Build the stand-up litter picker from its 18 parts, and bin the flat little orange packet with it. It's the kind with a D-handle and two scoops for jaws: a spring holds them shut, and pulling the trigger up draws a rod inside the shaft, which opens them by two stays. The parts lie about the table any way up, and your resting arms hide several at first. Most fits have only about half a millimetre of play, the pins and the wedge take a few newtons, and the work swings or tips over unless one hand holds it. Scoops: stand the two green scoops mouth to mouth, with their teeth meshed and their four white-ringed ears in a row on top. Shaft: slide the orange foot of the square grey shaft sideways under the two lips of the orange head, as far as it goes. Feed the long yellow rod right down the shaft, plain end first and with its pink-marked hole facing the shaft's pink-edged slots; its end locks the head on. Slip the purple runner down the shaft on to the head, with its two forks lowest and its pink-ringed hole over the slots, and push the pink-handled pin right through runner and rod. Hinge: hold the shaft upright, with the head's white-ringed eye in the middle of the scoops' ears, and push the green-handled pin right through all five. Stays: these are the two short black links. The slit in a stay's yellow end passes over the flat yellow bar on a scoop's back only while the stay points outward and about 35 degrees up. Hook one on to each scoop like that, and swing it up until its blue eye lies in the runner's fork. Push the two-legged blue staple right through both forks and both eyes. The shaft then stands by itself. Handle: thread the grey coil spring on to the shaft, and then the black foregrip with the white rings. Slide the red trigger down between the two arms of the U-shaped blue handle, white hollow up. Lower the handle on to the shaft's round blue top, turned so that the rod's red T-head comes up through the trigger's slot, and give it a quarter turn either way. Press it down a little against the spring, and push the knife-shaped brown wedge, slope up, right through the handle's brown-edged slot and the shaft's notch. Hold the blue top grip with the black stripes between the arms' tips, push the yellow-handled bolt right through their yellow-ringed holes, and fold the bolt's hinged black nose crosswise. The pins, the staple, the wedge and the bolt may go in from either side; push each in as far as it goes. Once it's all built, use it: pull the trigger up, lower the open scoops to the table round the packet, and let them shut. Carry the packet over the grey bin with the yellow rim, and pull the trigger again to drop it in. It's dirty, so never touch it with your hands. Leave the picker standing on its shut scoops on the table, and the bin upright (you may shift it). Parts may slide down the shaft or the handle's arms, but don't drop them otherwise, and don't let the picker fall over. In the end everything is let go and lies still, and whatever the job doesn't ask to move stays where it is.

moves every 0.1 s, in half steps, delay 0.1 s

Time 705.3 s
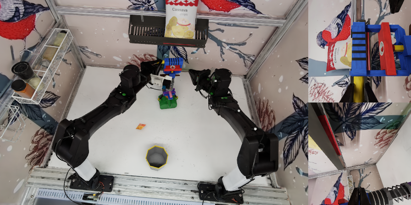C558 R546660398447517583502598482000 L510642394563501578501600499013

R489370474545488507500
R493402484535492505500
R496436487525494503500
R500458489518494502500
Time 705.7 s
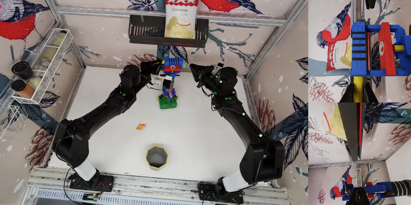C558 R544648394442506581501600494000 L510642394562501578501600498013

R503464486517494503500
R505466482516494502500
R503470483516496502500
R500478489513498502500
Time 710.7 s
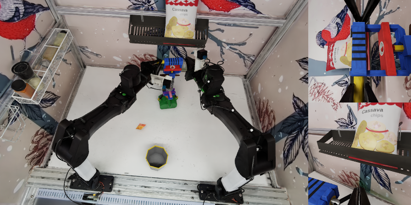C558 R540645402461501592592501539000 L510642394562501578500600498013

R473488504504492499500
R477486502504492499500
R477486502504494499500
R477486502504494499500
R479486501504494499500
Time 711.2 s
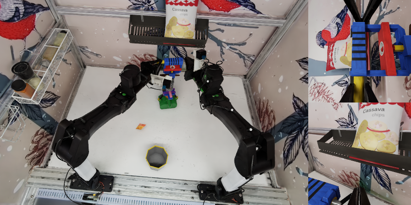C558 R539645402460501592592501540000 L510642394562501578500600498013

R482488501504494499500
R489492500
R494496500
hold
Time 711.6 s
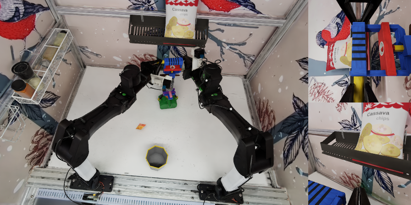C558 R537643403458500591591499542000 L510642394562501578500600498013

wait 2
R497500497
R496500496
R493500493
R492500491
R492502491
R493502493
R493502493
R493502493
R504502490
R517502489
R527502482
R537502475
R542498465
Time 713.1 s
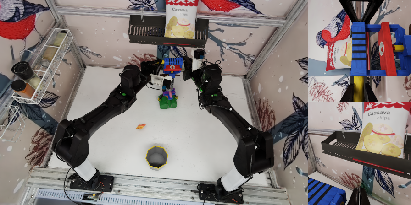C558 R538645401457500590590499543000 L510642394562501578500600498013

R543490464
R540486467
R537486478501506501500
R536492482500508500500
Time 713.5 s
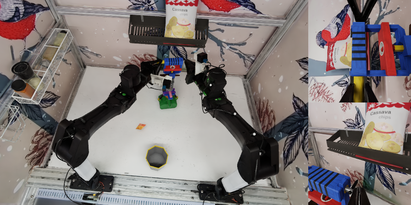C558 R539644396454499589589499546000 L510642394562501578500600498013

R536498485500508500500
R539500482499508501500
R540498481499508501500
R540494481500508500500
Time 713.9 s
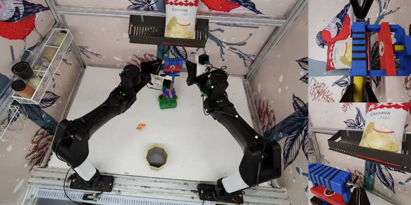C558 R540644394454500589589499546000 L510642394562501578500600498013

R536492485500508500500
R533494491500508500500
R531500495499508501500
R530502496497508500500
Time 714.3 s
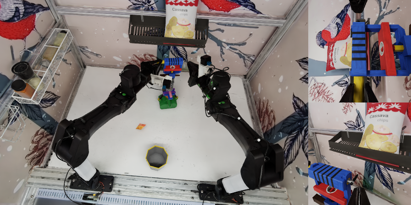C558 R541643393454499589589499546000 L510642394562501578500600498013

R531502498499508501500
R531500498499508501500
R526500498499508501500
R514498497
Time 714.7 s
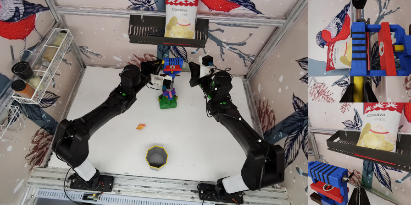C558 R544643393456499590590499544000 L510642394562501578500600498013

R504500499
R504504501
R503508503
R503508503
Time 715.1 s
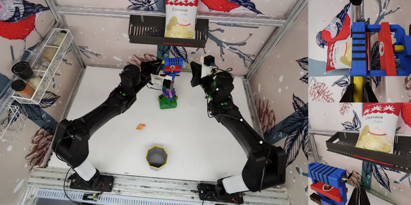C558 R545642392456498590590499544000 L510642394562501578500600498013

R503506503
R501504501
R500504500
hold
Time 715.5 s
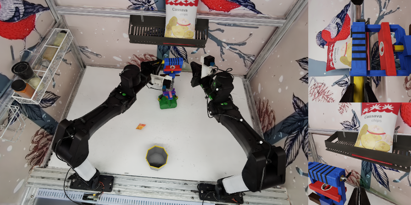C558 R545643392457499590590499543000 L510642394562501578500600498013

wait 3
R510484479 L500500500500500500521
R519466457 L500500500500500500521
R519462448493496510540 L500500500500500500518
R515460449488494522540
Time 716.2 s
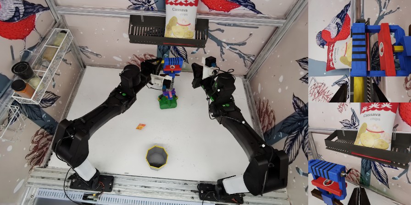C558 R548640388458500591591501542014 L510642394562501578500600498033

R501488469478490532540
R486516486470486538529
R480528497465486542521 L486500483
R479526498465486545507 L474500467
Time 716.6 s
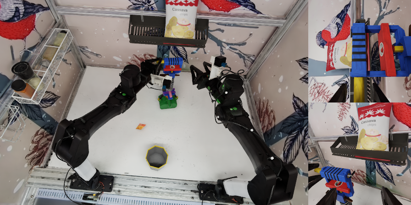C558 R548638383456501590588520543067 L510642394562501578500600498033

R477522500465486547500 L462506443496502496500
R477520500466486549500 L459508431493502490500
R476520501466486549500 L474520433482504478524
R476520501466484549500 L493532443472506468524
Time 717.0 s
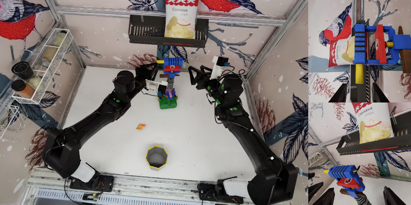C558 R546639382452504587578546542067 L503642384562501578504600496044

R476524504465484547500 L505542451464506462513
R476526504465484547500 L508548453458506460500
R479528504465486547500 L504546455458504457500
R477526502467486546500 L502540453458504454500
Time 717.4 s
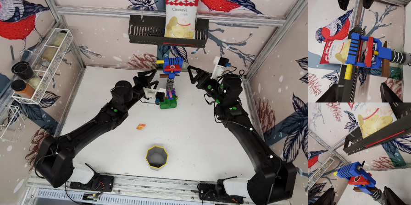C558 R544642382446505584563569536067 L505648375566503575520595478057

R477526502468486547500 L500536453458502454500
R477522502468486547500 L501536455458502454500
R479518504469486549500 L501536458458502454500
R479514504472486549500 L501538463458500454500
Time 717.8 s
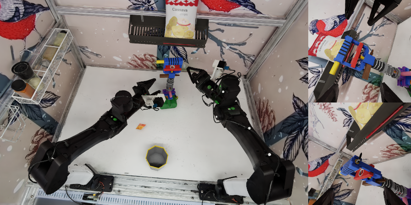C558 R542645381441507581543587524067 L506654367569503572539583460057

R479512504472486549500 L503538477458498454500
R477514502474486548500 L507538490460498453500
R477512502474486548500 L512538513460494453500
R479510501474486548500 L518544530460494453500
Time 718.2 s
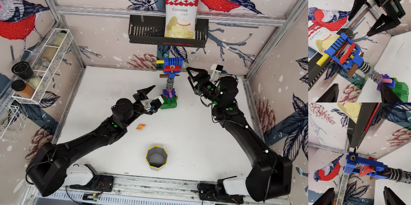C558 R539648381437505578521597511067 L507657364570500572555564446057

R467506515478486541500 L522556549458492454500
R457502527484488532500 L521554557458490454500
R464498526493490521500 L521544560461488454500
R474486516501492513500 L523530561464488451500
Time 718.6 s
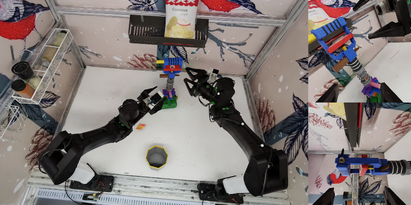C558 R536653384434505575503600496067 L511668371567503574567539437057

R484468507510494507500 L521520560467488451500
R487462504513496504500 L519520554470490454500
R487466504511496503500 L513520546475492463500
R487470504513494502500 L513516540482492473500
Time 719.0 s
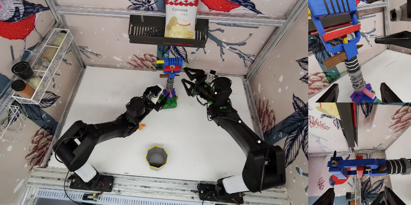C558 R536652384434503575501600496067 L515672377565501576575514436057

R489474503510496502500 L511510537488494481500
R491490503506496500500 L508508534490494487500
R493502501 L508512531493494493500
R496506501 L506518530493494496500
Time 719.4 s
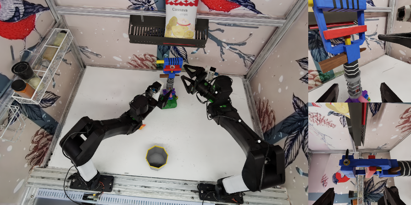C558 R534649385433499574499600501067 L518671381564499577577504436057

R499504501 L506522530494494497500
L505524528494496497500
L504522527494496497500
L501520521496496499500
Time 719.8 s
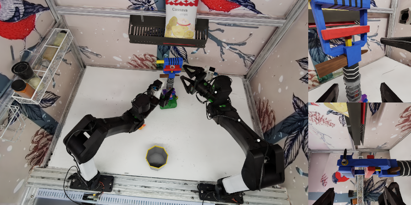C558 R534649385433499574499600500067 L519672383563499577577501437057

L498516518
L497516517
L495516515
L495518515
